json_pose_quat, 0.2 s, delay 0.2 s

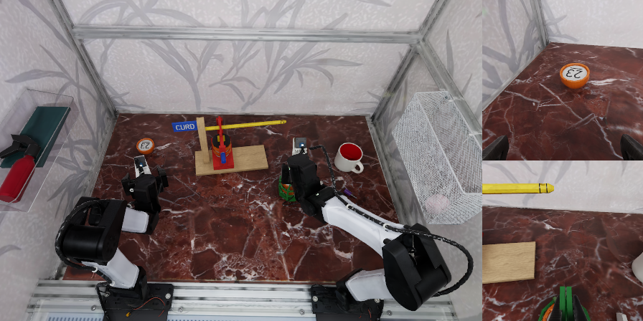R 383 -162 183, 89 0 -45, 2 -100 5, 9. L 380 348 96, 87 39 -30, 37 -92 -11, 96. Camera -146 6 945, 57 0 -82, 2 -100 1
{"right": {"position": [0.383, -0.162, 0.183], "rotation": [0.015, 0.851, 0.023, 0.525], "gripper": 0.009}, "left": {"position": [0.380, 0.348, 0.096], "rotation": [0.155, -0.798, -0.122, -0.569], "gripper": 0.096}}

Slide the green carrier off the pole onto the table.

{"right": {"position": [0.324, -0.165, 0.204], "rotation": [0.056, 0.819, -0.083, 0.565], "gripper": 0.000}}
